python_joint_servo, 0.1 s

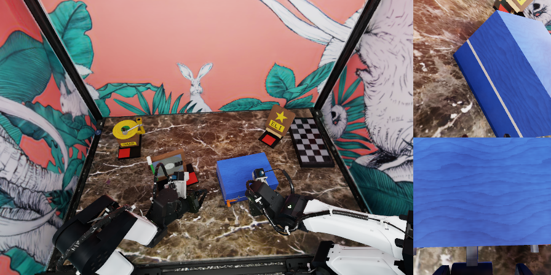R joints 52 70 34 -24 26 37, 230 -136 79, 62 6 -78, 12 -99 2, 45. L joints -37 92 13 58 11 -40, 265 59 71, 61 -71 -36, -38 -66 65, 27. Camera -86 54 827, 63 -3 -78, -6 -100 -1
right.servo_j([0.900, 1.224, 0.596, -0.425, 0.462, 0.646])
right.gripper.move(0.045)
left.servo_j([-0.645, 1.609, 0.233, 1.008, 0.192, -0.692])
left.gripper.move(0.027)

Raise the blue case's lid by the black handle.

right.servo_j([0.894, 1.244, 0.589, -0.377, 0.430, 0.622])
right.gripper.move(0.046)
left.gripper.move(0.026)
